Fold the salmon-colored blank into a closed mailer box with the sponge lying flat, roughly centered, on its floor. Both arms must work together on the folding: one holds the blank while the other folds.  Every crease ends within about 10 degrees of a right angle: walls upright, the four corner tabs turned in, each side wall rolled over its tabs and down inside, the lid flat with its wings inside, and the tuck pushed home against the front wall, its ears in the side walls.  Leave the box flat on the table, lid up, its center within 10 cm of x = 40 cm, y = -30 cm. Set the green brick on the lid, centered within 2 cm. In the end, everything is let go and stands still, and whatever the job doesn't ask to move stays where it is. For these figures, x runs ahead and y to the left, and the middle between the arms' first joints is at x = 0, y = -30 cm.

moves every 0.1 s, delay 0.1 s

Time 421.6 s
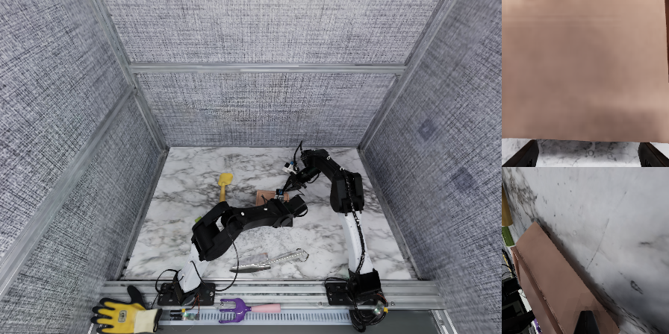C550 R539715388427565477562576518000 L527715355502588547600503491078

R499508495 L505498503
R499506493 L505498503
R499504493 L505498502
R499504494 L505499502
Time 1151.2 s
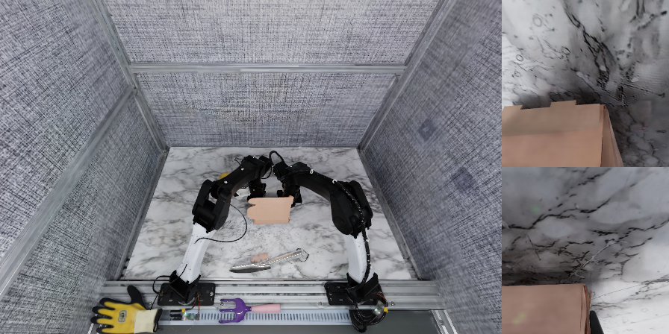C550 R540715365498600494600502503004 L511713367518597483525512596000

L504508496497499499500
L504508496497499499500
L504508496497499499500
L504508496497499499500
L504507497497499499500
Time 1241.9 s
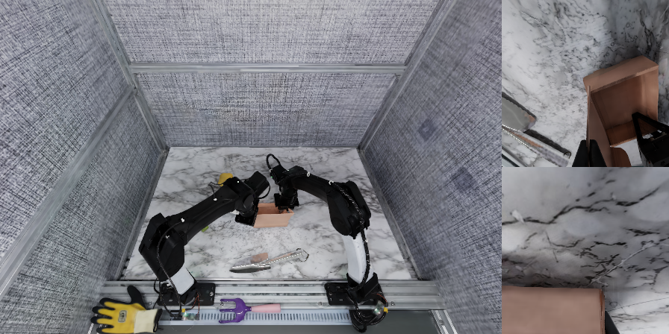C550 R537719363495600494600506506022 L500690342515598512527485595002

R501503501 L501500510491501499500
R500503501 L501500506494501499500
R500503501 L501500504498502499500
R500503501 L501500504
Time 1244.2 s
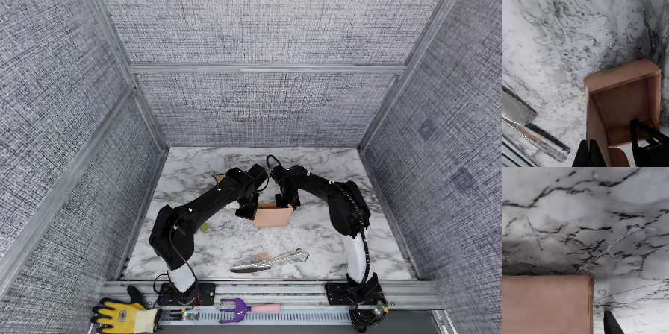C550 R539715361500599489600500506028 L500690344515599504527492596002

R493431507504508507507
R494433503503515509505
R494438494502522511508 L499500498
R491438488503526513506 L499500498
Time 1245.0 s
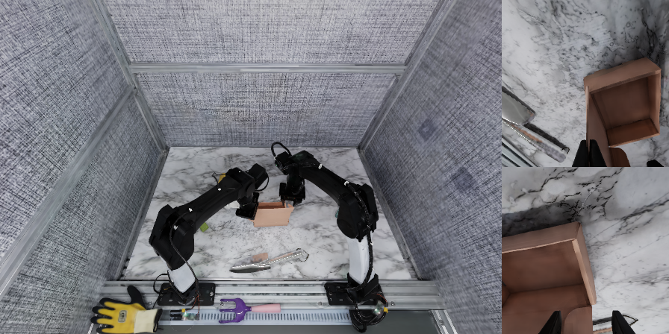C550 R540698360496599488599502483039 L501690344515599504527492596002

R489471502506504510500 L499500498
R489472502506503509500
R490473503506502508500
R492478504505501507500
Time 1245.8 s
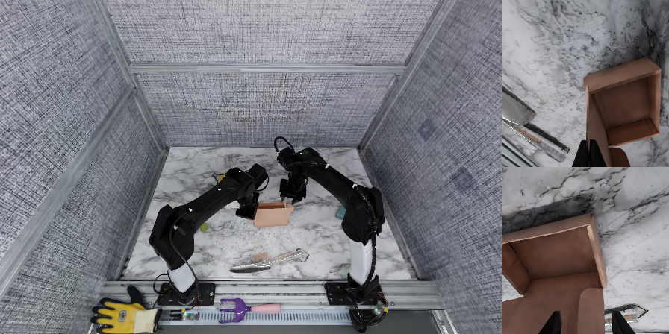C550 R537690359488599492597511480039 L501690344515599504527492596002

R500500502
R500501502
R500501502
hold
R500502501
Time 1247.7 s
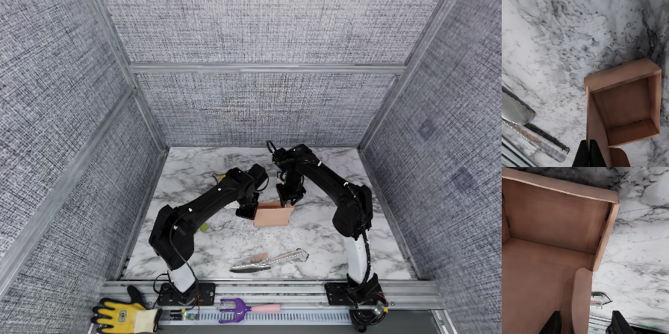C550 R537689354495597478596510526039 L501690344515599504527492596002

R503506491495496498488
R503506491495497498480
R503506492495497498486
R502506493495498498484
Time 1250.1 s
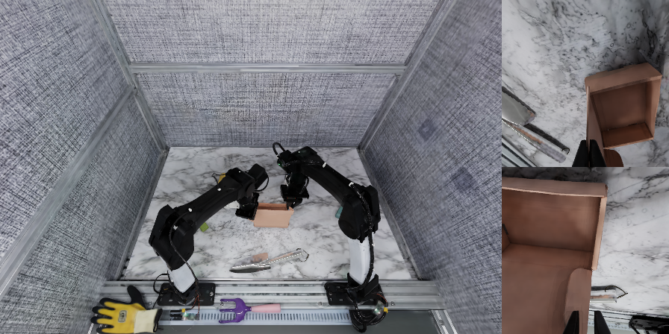C550 R539690352490596476599511502012 L500690344515599504527492596002

R500501500500499500512
R500501500500499500507
hold
hold
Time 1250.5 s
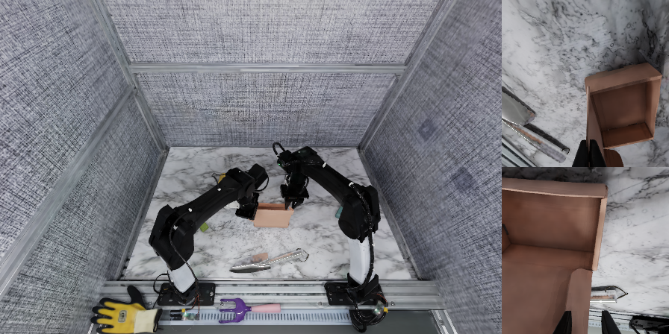C550 R539690352489596476599511502024 L500690344515599504527492596002

hold
R500501506503499500500
R499501511505499500500
R499501515507499500500
R500500513506499500500
R500500514507499500500
R501499514507498499500
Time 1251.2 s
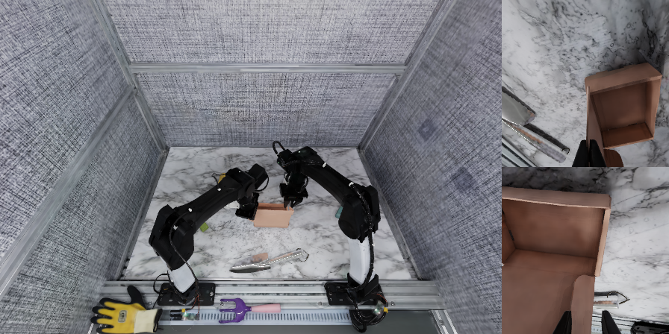C550 R538691354488597479599513502024 L500690344515599504527492596002

R501499515508498499500
R501499516508498499500
R500498517508498499500
R501498515507498499500
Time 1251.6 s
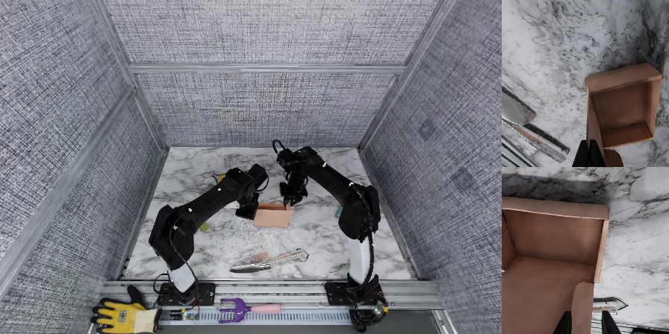C550 R538691356489598483599512503024 L500690344515599504527492596002

R501498512506499500500
R500498510505499500500
R500498509504499500500
R501497507503499499500
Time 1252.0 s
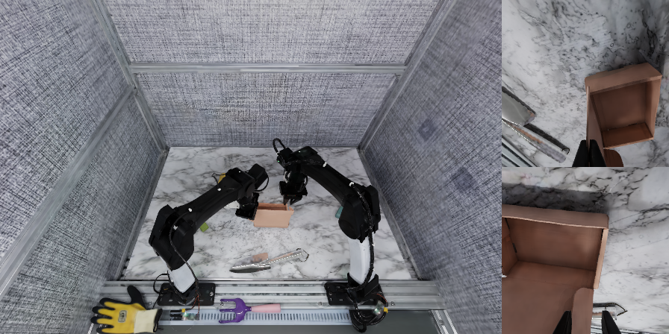C550 R538691358488598485599512504024 L500690344515599504527492596002

R501497506503499499500
R501497506503499499500
R501499504
R500500503
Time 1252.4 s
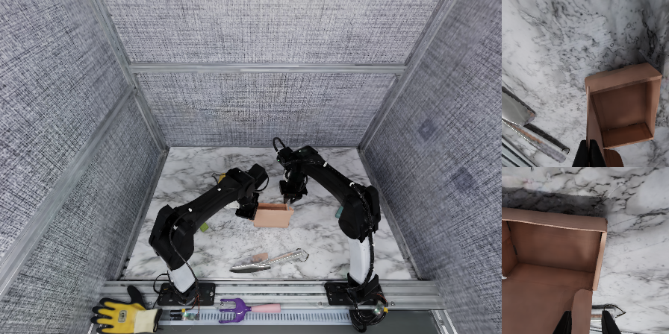C550 R538691359489599487599511505024 L500690344515599504527492596002

hold
hold
hold
hold
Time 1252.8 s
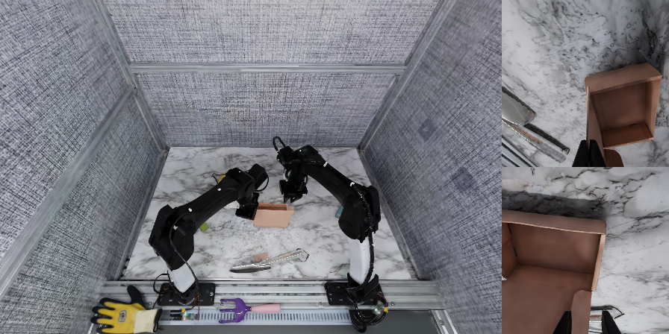C550 R538690359489599488599511505024 L500690344515599504527492596002

hold
R500505497499500500516
R501508494499500500516
R502510488497500499519
R503511483495500498511
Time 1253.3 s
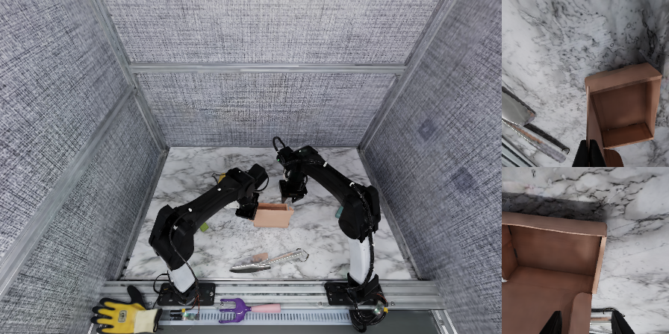C550 R539692359490599487599511505044 L500690344515599504527492596002

R502505480494500499506
R501501479494501499500
R500499478494501499500
R500497480495501499500
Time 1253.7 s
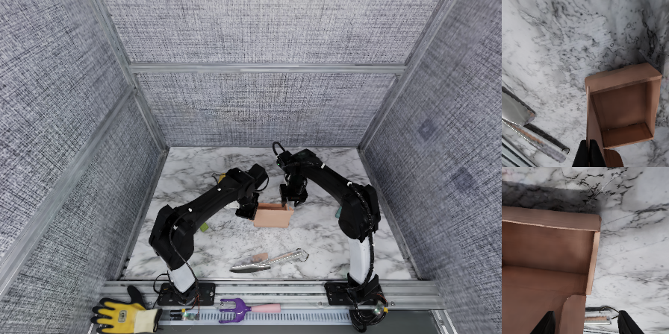C550 R540695356492598484600509505049 L500690344515599504527492596002

R499496480495501499500
R500496479494501499500
R500496478493501499500
R500497476493501499500
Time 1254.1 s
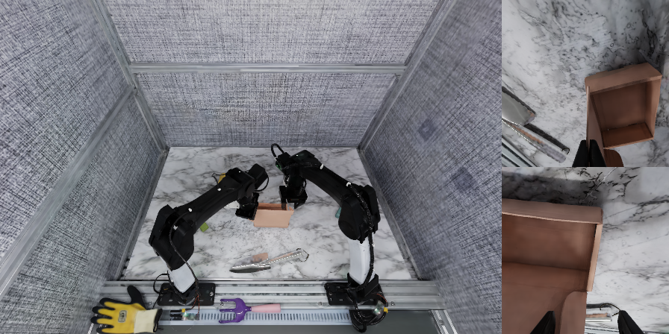C550 R539695354493598482600508505049 L500690344515599504527492596002

R500497476493501499500
R501497478493501499500
R501496482495501500500
R501495485496501500500
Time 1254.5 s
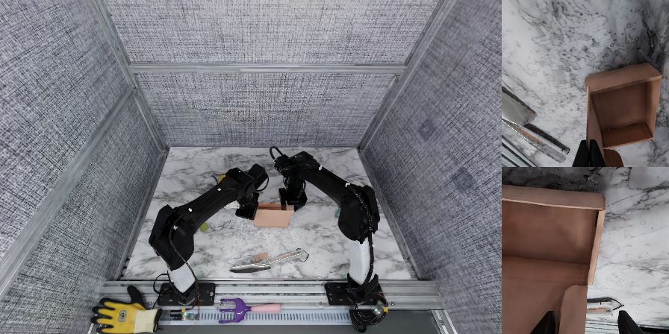C550 R539696352494598479600507505049 L500690344515599504527492596002

R501496486496501500500
R500495486496501500500
R500495486496501500500
R500496488497501500500
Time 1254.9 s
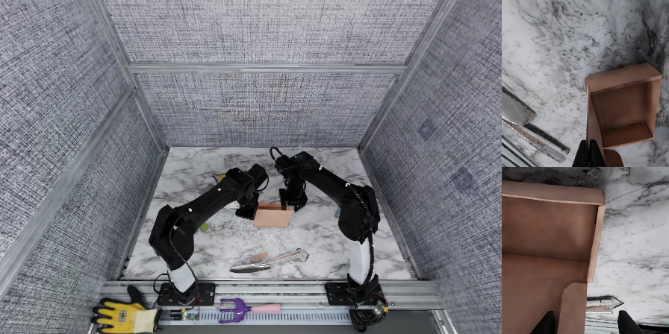C550 R539695350494597477600507505049 L500690344515599504527492596002

R501497492
R501499496
hold
hold
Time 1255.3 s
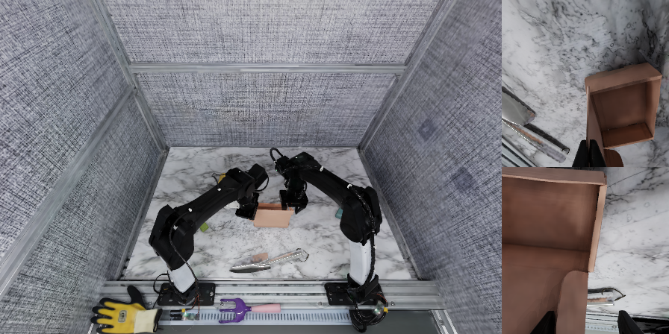C550 R539694348494597475600507504049 L500690344515599504527492596002

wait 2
R499501498
R497501495
R497501496
R497499499
R502499502
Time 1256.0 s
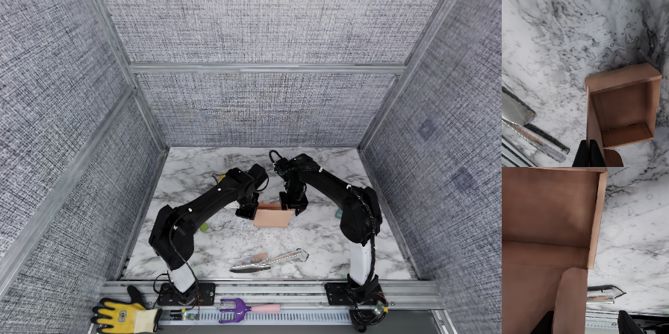C550 R539695346495596474600506504049 L500690344515599504527492596002

R508499503
R508499503
R508499504
R509500505
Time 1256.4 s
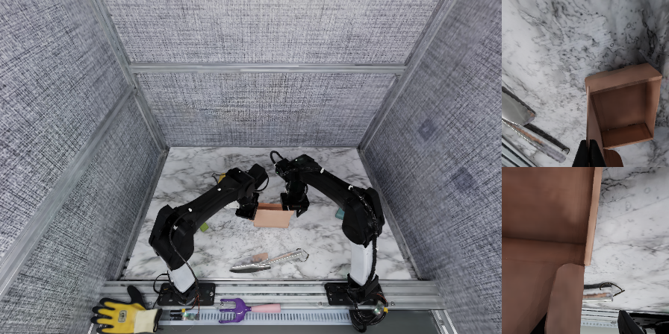C550 R541694345495596474600506503049 L500690344515599504527492596002

R510500505
R508500505
R506500505502501501500
R505500504502505501500
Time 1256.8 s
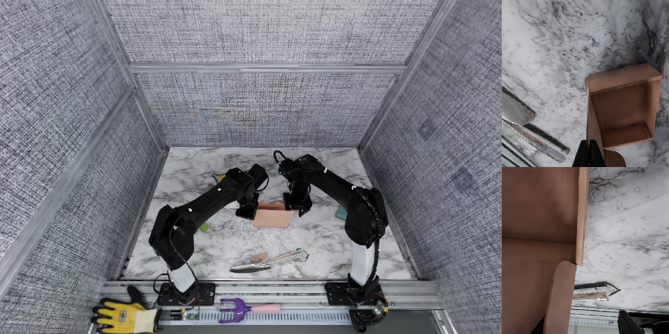C550 R543694345495596474600506503049 L500690344515599504527492596002

R505500503502508502500
R506500503502510501500
R506501504502511501500
R505501504502512501500
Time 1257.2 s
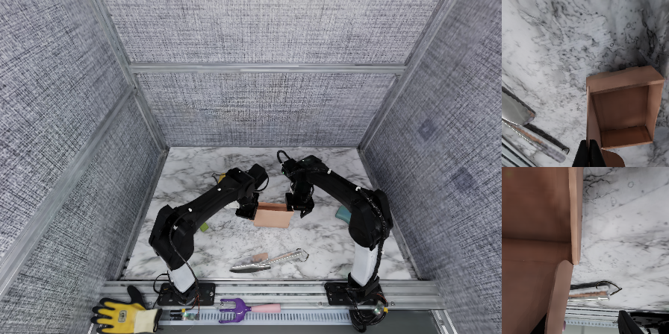C550 R544694344491596475600508495049 L500690344515599504527492596002

R503501504501509501500
R502501505501506501500
R501501506501503500500
R501501506
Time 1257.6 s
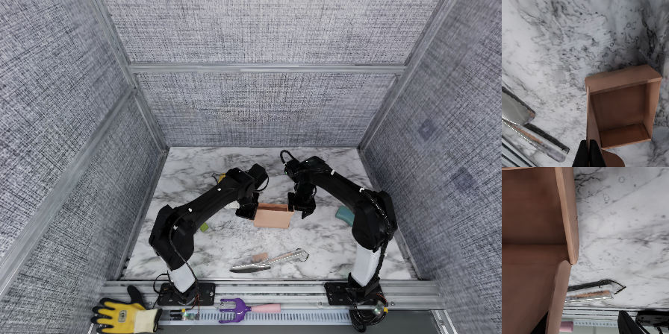C550 R545694344489596475599508489049 L500690344515599504527492596002

R501501506
R501502506
R501501505
R501501504
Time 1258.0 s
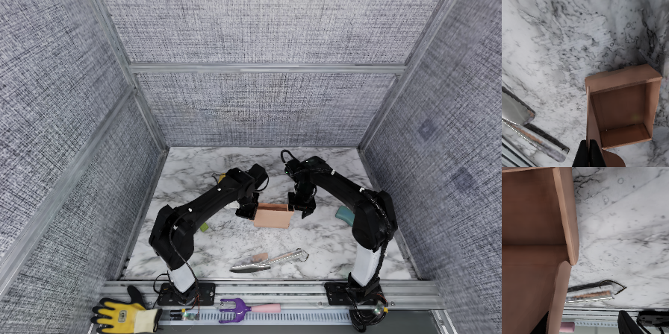C550 R545694345489596476599509488049 L500690344515599504527492596002

R501501503
R500501502
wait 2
R501501501500501500500
R501501501500502499500
R502501500500503499500
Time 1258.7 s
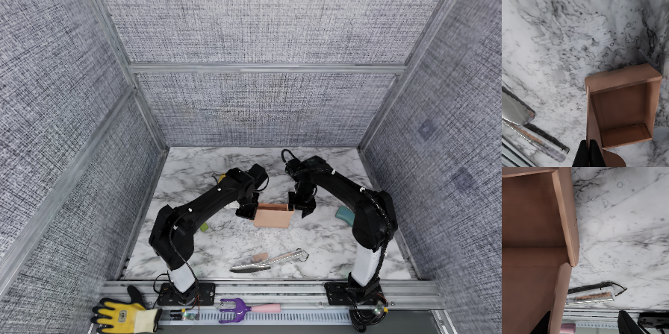C550 R545694345488596477599509487049 L501690344515599504527492596002

R503501499500504498500
R502501499500503498500
R502501499
R502501498
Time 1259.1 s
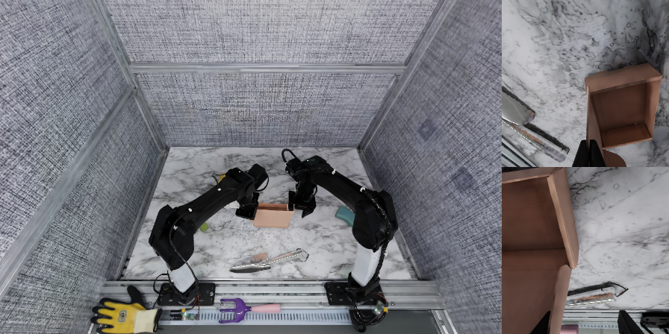C550 R545694346488597477598508484049 L501690344515599504527492596002

R502501498
R502501498
R502501498
R501500498
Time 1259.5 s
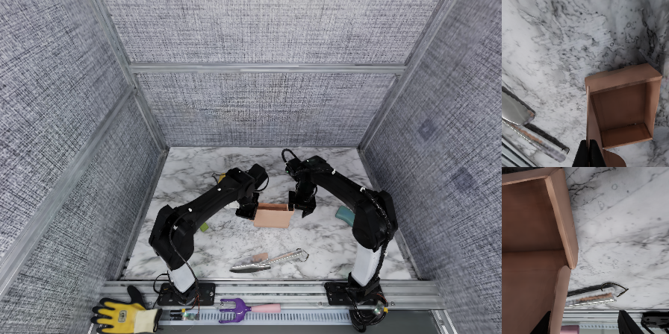C550 R546694346489597477598508483049 L501690344515599504527492596002

R501500498
hold
hold
hold
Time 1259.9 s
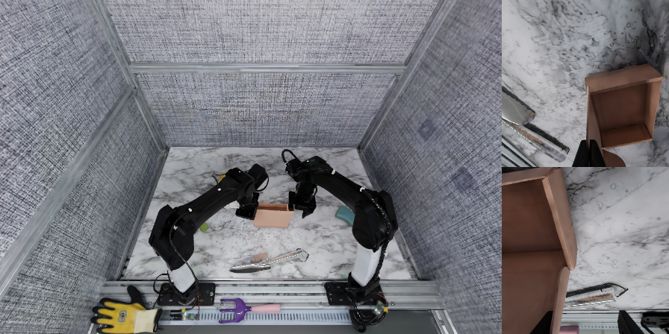C550 R546695345489597477598507483049 L501690344515599504527492596002

hold
hold
hold
hold
hold
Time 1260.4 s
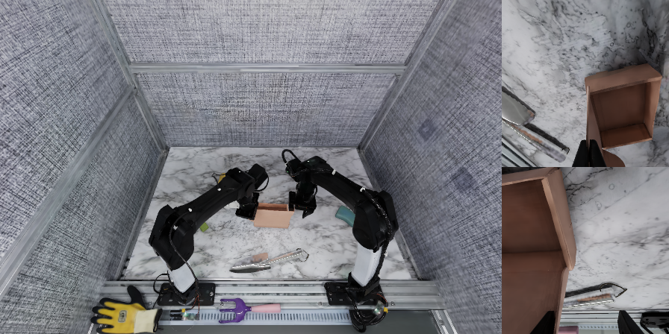C550 R546695345489597477598507483049 L501690344515599504527492596002

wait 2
R497499500
R494499500
R491499500
R491499501
R491499502
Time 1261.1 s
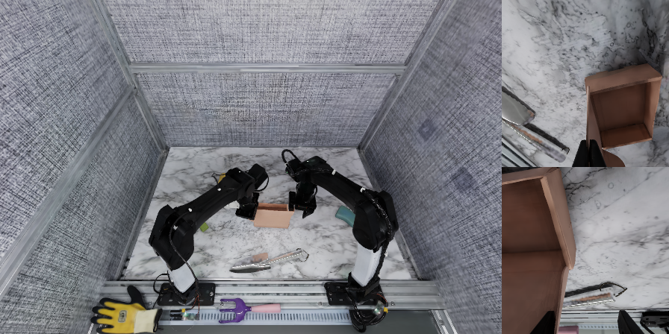C550 R546694345490597477598506483049 L501690344515599504527492596002

R493500503
R494500504
R494501503
R494501503
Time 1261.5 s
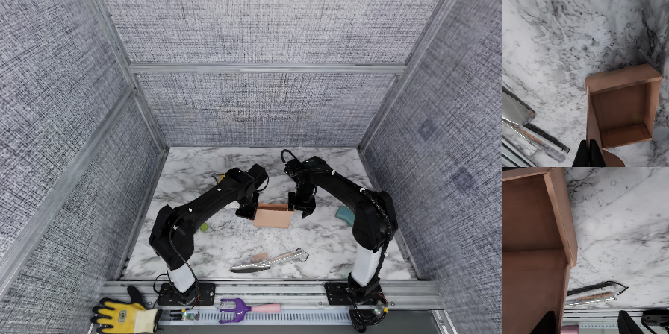C550 R545694345490597477598506483049 L500690344515599504527492596002

R495502503
R496503502
R498504502
R499504501
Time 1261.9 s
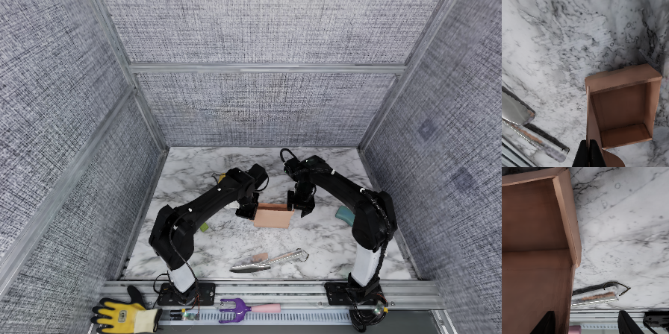C550 R544694346489597478598507483049 L500690344515599504527492596002

R499502501
hold
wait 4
R495499500500498501500
R490499500500495501500
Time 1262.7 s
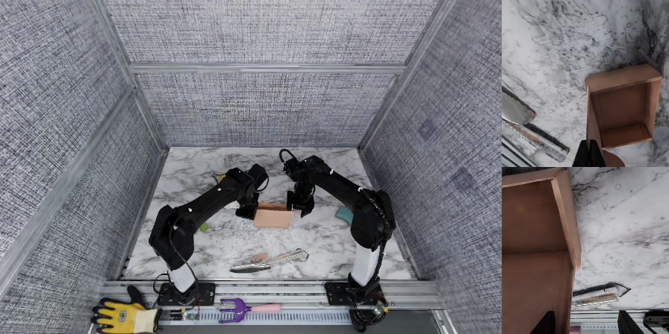C550 R544694346490597477598507483049 L500690344515599504527492596002

R488498500500494501500
R489499499499494501500
R492499498499494500500
R494499497499494500500
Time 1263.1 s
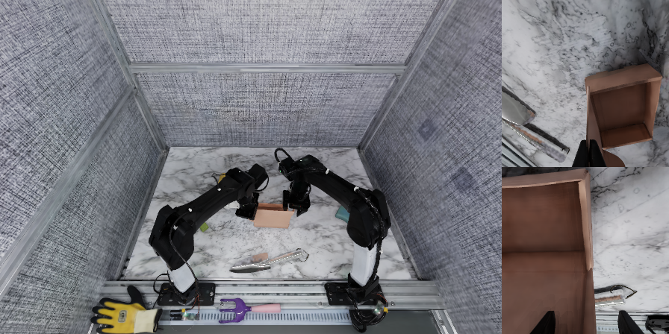C550 R540694347490597478599508488049 L500690344515599504527492596002

R493498497499494500500
R494498497499494500500
R496499498498495500500
R499500497498496499488
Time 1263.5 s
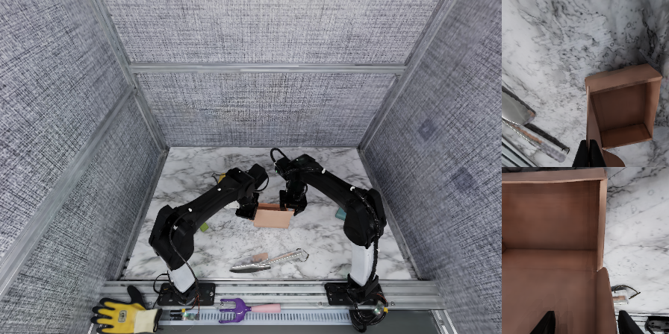C550 R537694347490597478599508492049 L500690344515599504527492596002

R502500497498497499488
R502500496499498500492
R502500497
R502500497
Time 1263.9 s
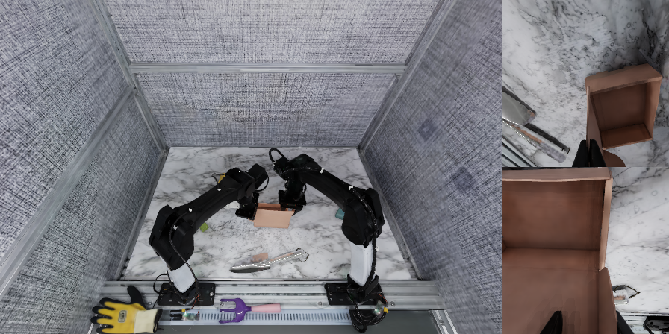C550 R537694347491597477599508493038 L500690344515599504527492596002

R502500497
R502500497499499500487
R502500497499500499487
R502500497499500499492
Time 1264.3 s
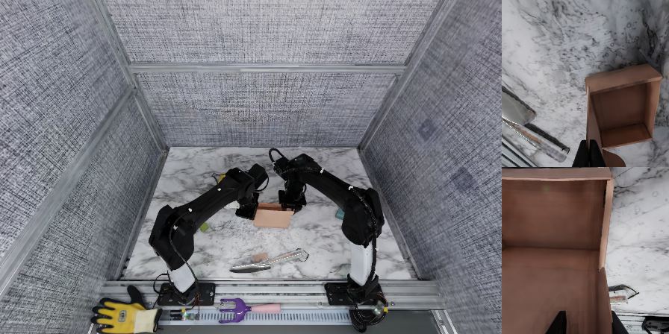C550 R537694347491597477600508495025 L500690344515599504527492596002

R502500498
hold
hold
hold
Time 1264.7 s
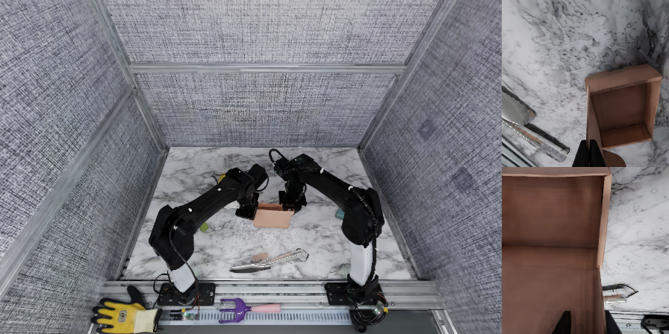C550 R537694346492597476600507494024 L500690344515599504527492596002

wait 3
R498499500
R496499500
R496499500
R497499501
R497500503
R497499503
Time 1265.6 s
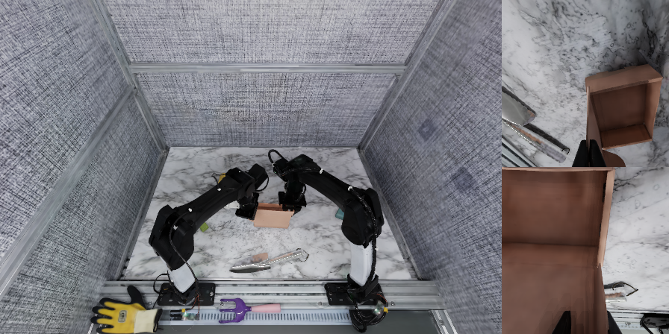C550 R537694346492597476600507495024 L500690344515599504527492596002

R497499503
R498500503
R498501502
R499501502
R499501502
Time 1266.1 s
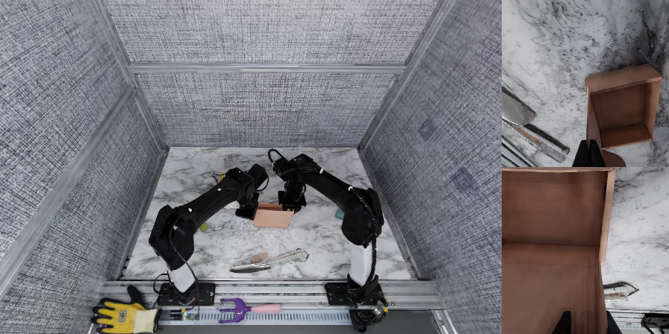C550 R536693346492597476600507495024 L500690344515599504527492596002

R499501502
hold
hold
hold
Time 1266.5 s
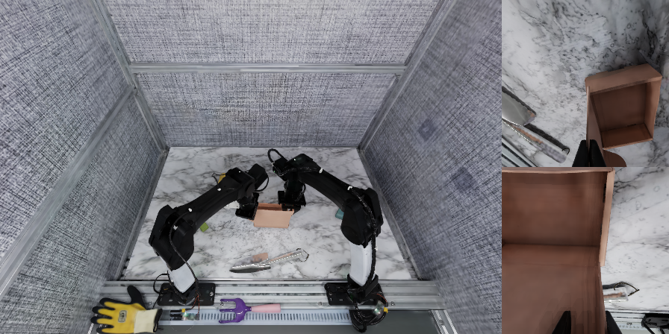C550 R536693346492597476600507495024 L500690344515599504527492596002

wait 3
R502501502500500501510
R505501502500500501510
R508499514503500500506
R510498521505500500500
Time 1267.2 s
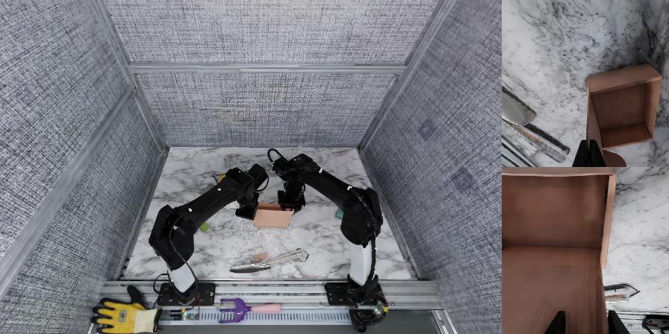C550 R536694347491597477600508495033 L500690344515599504527492596002

R512497526507499500500
R511498520505499499500
R512499516505498499500
R512499514506498499500
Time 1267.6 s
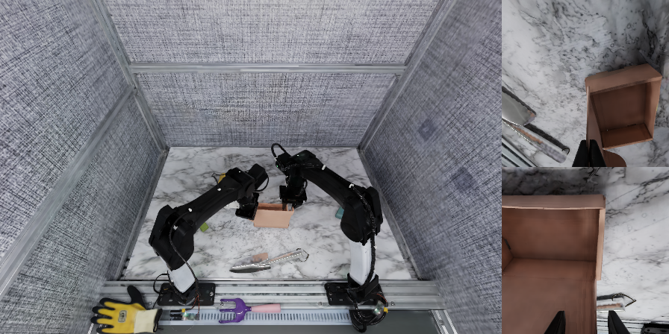C550 R538693353490598482599509494033 L500690344515599504527492596002

R513499513506498499500
R513498512506499499500
R512498510506499499500
R512497509506499499500
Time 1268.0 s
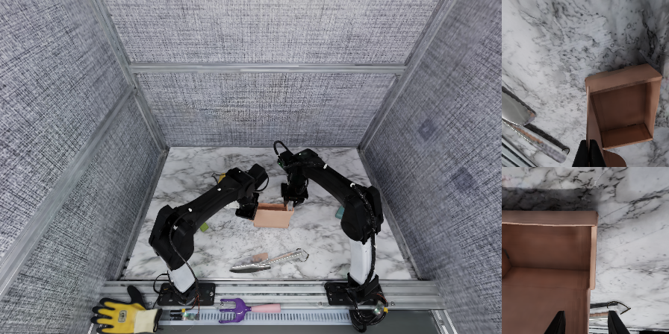C550 R540693357491599486599508495033 L500690344515599504527492596002

R512496508506499499500
R513495507506499499500
R512494505505499499500
R510493502504499500500
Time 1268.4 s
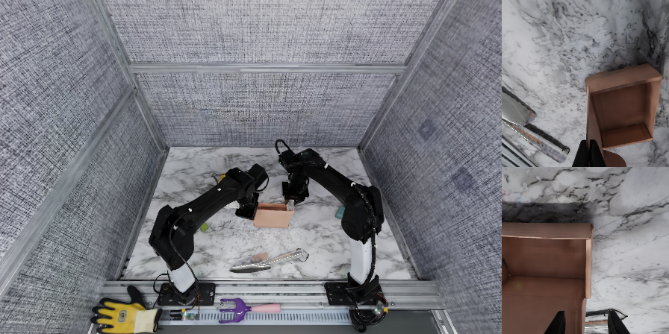C550 R541694359492599489600508495033 L500690344515599504527492596002

R508492501503499500500
R508492500503499500500
R508492499503499500500
R507492499503499500500
